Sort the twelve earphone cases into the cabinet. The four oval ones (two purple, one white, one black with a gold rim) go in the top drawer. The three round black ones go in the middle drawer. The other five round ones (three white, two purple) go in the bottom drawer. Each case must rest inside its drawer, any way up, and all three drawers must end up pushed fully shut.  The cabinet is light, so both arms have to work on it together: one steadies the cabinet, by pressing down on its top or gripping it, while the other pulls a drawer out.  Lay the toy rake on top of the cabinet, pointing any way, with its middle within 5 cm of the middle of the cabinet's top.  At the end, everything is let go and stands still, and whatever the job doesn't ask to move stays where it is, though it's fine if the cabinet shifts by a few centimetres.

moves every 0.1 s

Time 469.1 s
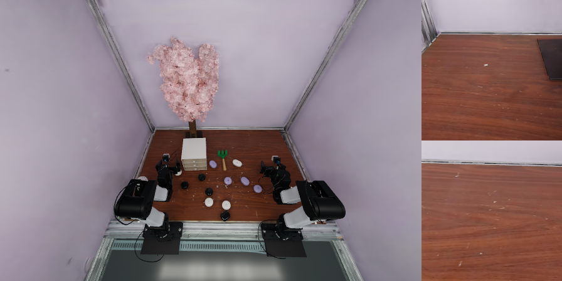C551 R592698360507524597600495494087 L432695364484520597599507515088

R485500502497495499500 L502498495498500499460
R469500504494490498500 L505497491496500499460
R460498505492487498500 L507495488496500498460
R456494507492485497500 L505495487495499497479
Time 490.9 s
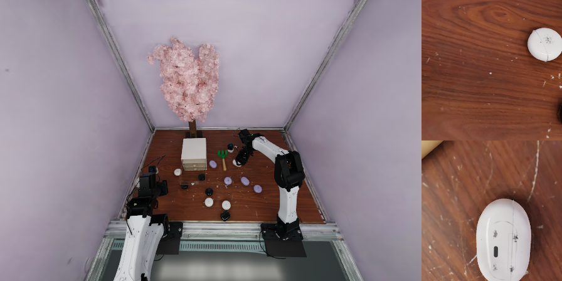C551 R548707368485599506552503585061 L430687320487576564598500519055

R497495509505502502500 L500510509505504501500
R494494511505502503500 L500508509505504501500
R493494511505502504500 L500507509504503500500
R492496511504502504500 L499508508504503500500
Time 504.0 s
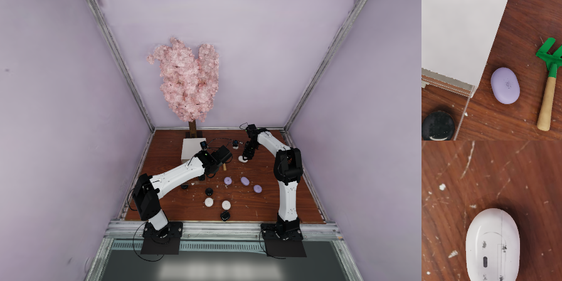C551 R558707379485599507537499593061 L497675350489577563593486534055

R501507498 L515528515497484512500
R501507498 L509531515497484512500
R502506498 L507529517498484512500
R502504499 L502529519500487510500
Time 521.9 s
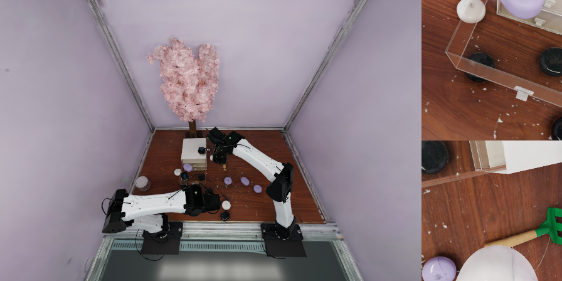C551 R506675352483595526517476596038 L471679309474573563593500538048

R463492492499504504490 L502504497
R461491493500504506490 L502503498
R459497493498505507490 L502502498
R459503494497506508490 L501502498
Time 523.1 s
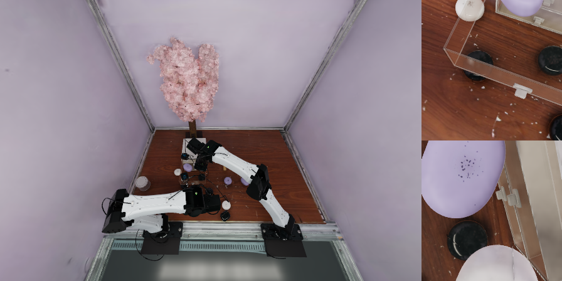C551 R482689348479595523525483595038 L471680309475573563592499538048

R489508506502500506490 L500502498
R490503506502500506490 L500502498
R490497507503500507490 L500502499
R490494507503500507490
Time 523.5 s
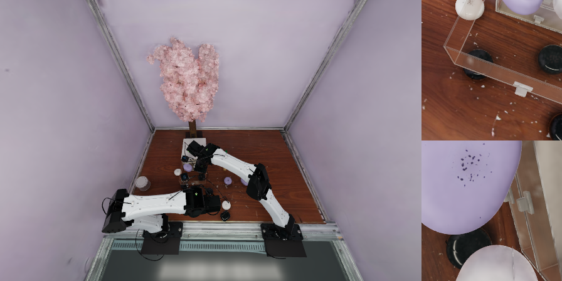C551 R482694349480595522524483596038 L471680309475574563592499538048

R492495506503500507490
R494495505502500506490
R496493504502500505490
R496493504502500504490
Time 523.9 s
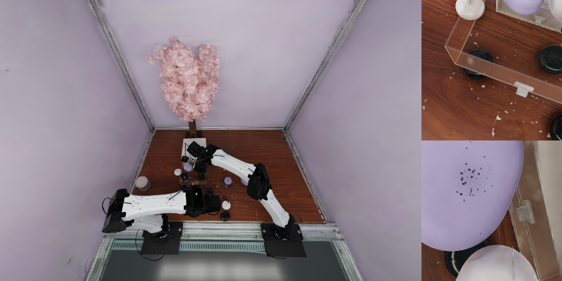C551 R481695349478595523525483595038 L471680309475573563592499538048

R496492504502500504490
R497492504501500504490
R497492504501500504490
R497493504501500504490
R497493504501500504490
R497492504502500504490
R497492504502500504490
R497493504501500504490
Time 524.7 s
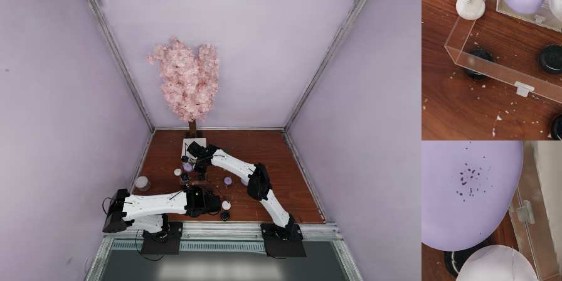C551 R481695349478595523525483595038 L471680309474573563592499538048

R497493504501500504490
R497492504501500504490
R497493504501500504490
R497492504501500504490
R497493504501500504490
R497492504501500504490
R497492504501500504490
R497493504501500504490
R497493504501500504514 L510504496496506500513
R497492504501500504506 L520508492493512501513
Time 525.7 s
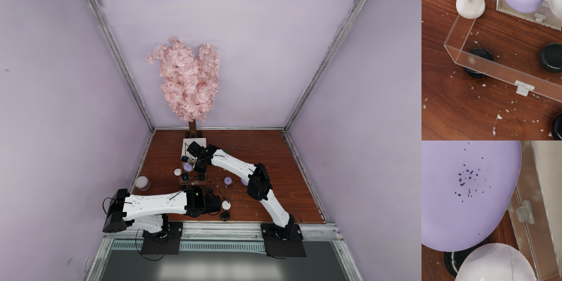C551 R481695349478595523525483595044 L472681308475574562593501537057

R497492504501500504500 L530511489490517501507
R497493504501500503500 L536512488489520501500
R500479500 L537510488490520500500
R502464497500500502500 L537506489491519498500
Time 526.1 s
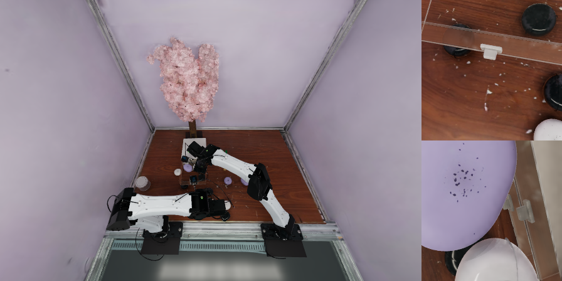C551 R481694349478595523525483595045 L479685304481579558598508521060

R503457496 L533503491492516497500
R511455495500503502500 L532502492493515497500
R523468492497507500500 L533503491493516498500
R530472490496509499500 L533503491493516498500
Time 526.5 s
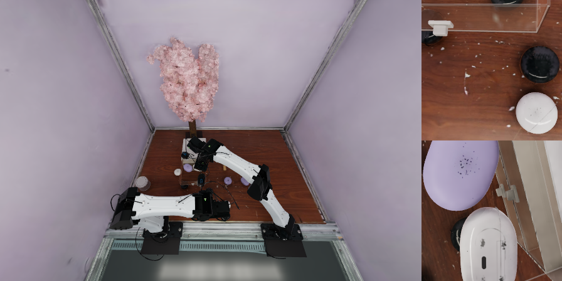C551 R484684347479595522527484595045 L486687301488583554599511507060

R537469492497513501500 L533502491493516498500
R543468493498515502500 L533501491493516497500
R548473496498518502500 L533501491493516497500
R548482500498519502500 L533502490493516497500
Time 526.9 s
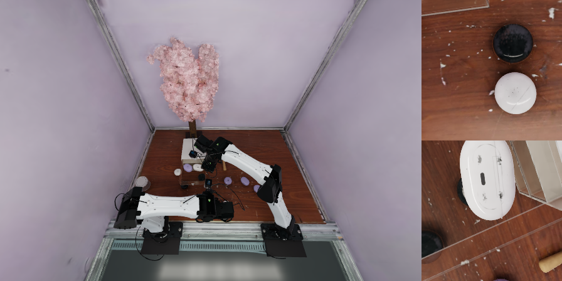C551 R497678342484597519538488592044 L492690299493587549599512493060

R546490501498519502500 L534502490493516497500
R545496501499518502500 L535502490493516497500
R528493505501513504500 L528500493495512496500
R526494507502513505500 L528500492495512496500
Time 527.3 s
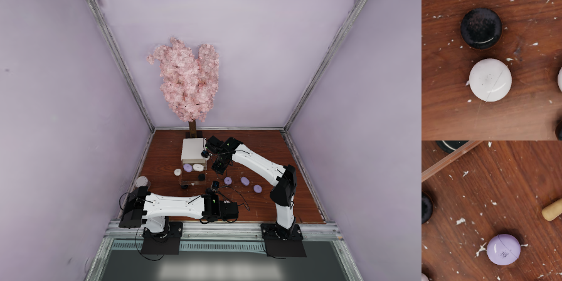C551 R511680339490598516552491585044 L498692296497590544597513481060

R528496508503513506500 L528501491494513496500
R538502505501515505500 L532502490494515496500
R528497506503512505500 L528500493495512496500
R524498507503511506500 L528501492495513496500
